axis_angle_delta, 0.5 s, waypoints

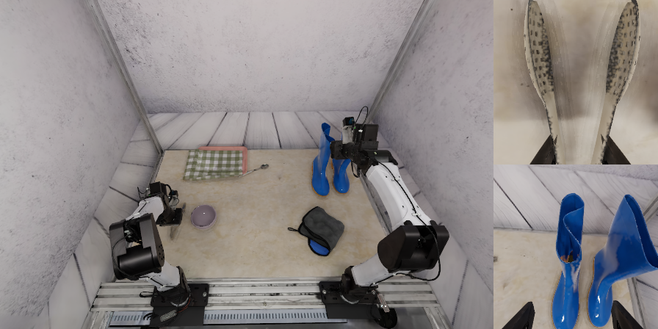R 456 -318 313, 83 -6 -55, 0 -99 10, 68. L 275 378 37, 20 -1 -98, -1 -100 1, 34. Camera -149 63 886, 67 0 -75, -1 -100 0

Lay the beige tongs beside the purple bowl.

right position: 0.0 0.0 0.0; gripper: 6.8
left position: 0.6 0.1 -0.9; rotation: 0.10 -0.99 -0.09 2.6; gripper: 1.0
